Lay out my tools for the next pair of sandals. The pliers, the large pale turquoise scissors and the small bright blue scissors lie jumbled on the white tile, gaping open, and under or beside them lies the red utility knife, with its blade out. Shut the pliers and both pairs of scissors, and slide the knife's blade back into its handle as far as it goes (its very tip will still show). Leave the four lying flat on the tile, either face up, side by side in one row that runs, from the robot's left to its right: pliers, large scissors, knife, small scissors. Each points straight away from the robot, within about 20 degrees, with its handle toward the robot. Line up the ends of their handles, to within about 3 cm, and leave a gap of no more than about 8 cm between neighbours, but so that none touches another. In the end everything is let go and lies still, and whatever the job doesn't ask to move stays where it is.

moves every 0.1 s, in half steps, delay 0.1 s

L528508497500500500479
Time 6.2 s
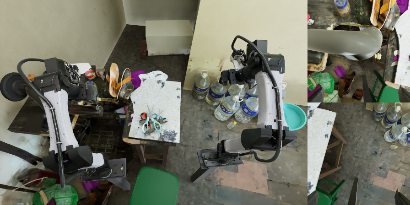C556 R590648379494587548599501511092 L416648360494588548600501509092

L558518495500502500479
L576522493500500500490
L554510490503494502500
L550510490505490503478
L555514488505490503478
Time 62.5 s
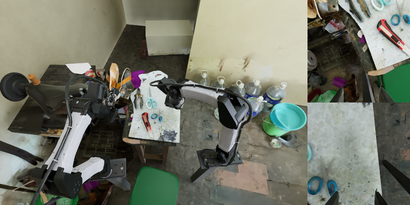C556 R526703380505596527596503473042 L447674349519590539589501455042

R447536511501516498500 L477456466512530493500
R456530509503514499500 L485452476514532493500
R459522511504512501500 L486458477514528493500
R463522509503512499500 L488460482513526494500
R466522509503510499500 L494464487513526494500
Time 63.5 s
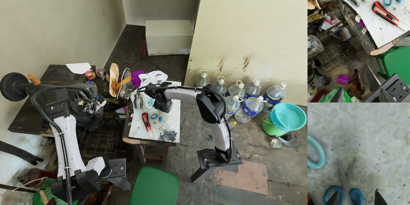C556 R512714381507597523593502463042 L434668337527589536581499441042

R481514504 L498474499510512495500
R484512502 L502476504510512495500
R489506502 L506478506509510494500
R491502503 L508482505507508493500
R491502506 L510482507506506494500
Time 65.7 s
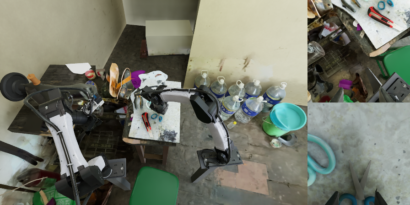C556 R507720382506596527591506459042 L434664337532587538577500436042

R516532494
R516530494
R512528496
R511528498
R511524498
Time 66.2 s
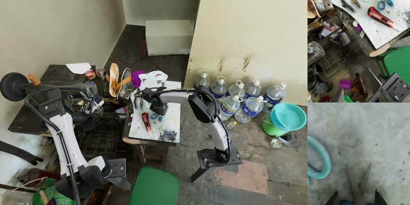C556 R507723382507596527591505459042 L434664337532587538577500436042

R511518498
R511512498
R511510498
R512510496
R510506499
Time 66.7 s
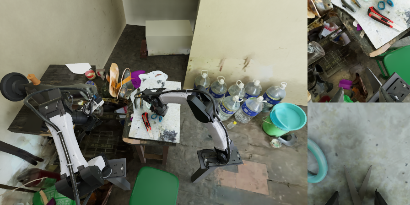C556 R507725382507596526591504458042 L434664337532587538577500436042

R506504499
hold
hold
R504502498
R504502498
R502502497
R502502497
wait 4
R501502498500500500460
R501502498500500500460
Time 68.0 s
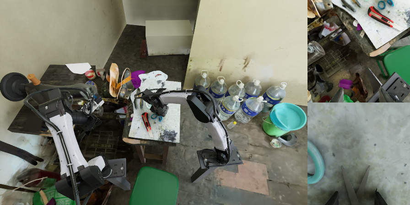C556 R508726382508596526591504458029 L434664337532587538577500436042

R501500498500500500483
R494500498498500503492
R494500498498500503492
R492500497498498503492
R492500497
R494500498
R494500498
R493500496
R493500496
R494500498
R496498499
R496498499
R496498499
R496498499
R496498499
R497500498
R496498499
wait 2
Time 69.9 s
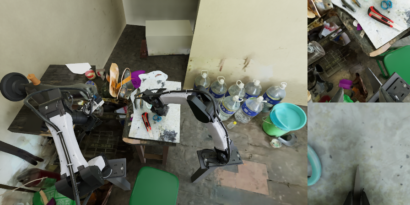C556 R509726382509596527591503459009 L434664337532587538577500436042

hold
R492470505505502508492
R487440508510502514492
R497422522512494515492
R511406538516488513492
R537422557517474504492
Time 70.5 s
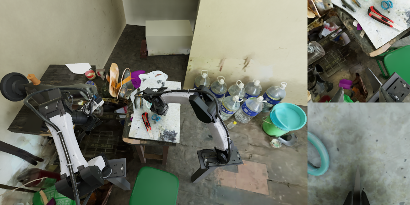C556 R507722381502597525592508461009 L434664337532587538577500436042

R561448571513466494492
R558470557510470488492
R559478553507464486492
R560476558509458487492
R549476546509464487492
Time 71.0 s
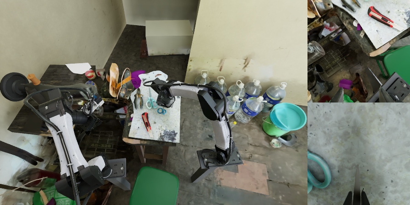C556 R515718391496597525597509477009 L434664337532587538577500436042

R559478553509464487492
R559478553509464487492
R552480548509464487492
R549486546510470488492
R538490541509476489492
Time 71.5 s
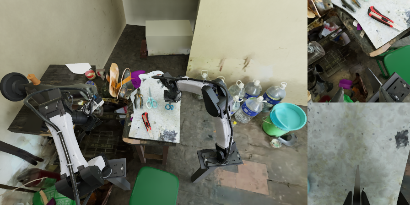C556 R525718400495597523600506499009 L434664337532587538577500436042

R535494535508480491492
R532498531507486490492
R530500527507490490492
R528504523507492490492
R526506522507494490492
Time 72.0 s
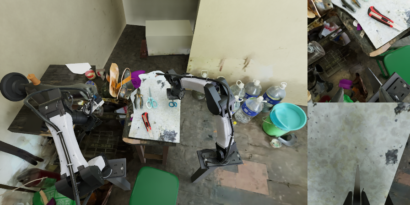C556 R529718404492597524599506511009 L434664337532587538577500436042

R530510520503494488492
R531512518502496489492
R528508516502496489492
R522502514504500491492
R517500511504500491492
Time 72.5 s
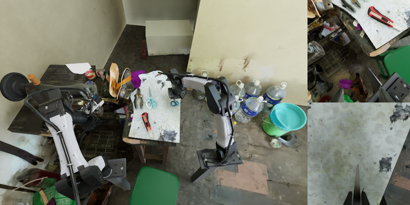C556 R531719407492597524599505516009 L434664337532587538577500436042

R517502511504502491492
R517500511504504491492
R517500511504504491492
R515498510504504493492
R514496512504504493492
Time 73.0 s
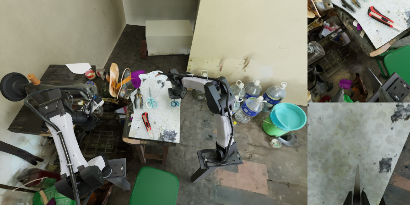C556 R531720407492597523599504517009 L434664337532587538577500436042

R511496509503502495492
R506496506
R501494506
R498494503
R498494503
